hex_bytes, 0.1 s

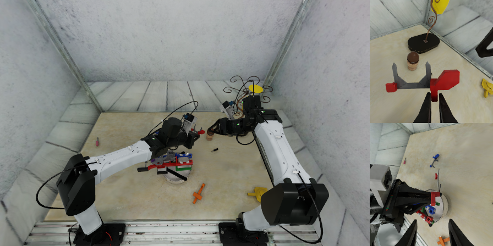R 131 510 407, -72 62 32, 70 63 34, 42. L 59 569 418, 75 44 49, 64 -31 -70, 7. Camera 792, 0 75 66, 100 0 0

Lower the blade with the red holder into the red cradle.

80080080080080080091E7FF7FC7FE800800800FFF
